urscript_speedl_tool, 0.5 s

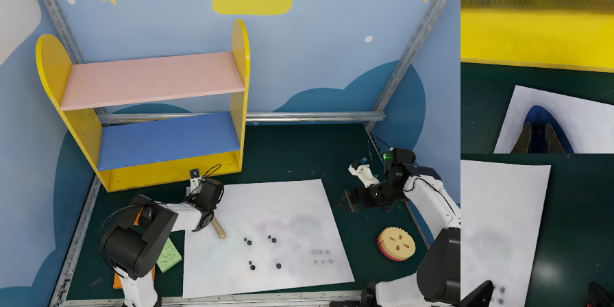R 407 757 430, -26 93 26, 94 18 29, 92. L -103 850 505, -21 65 73, 96 1 27, 15. Camera 875, 1 77 64, 100 -2 0

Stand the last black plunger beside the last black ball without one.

speedl(in_tool([0.000, 0.000, 0.000, 0.00, 0.00, 0.00]), a=5) # right
rq_move(0) # right
speedl(in_tool([0.001, 0.000, 0.000, -0.01, 0.00, -0.01]), a=5) # left
rq_move(255) # left
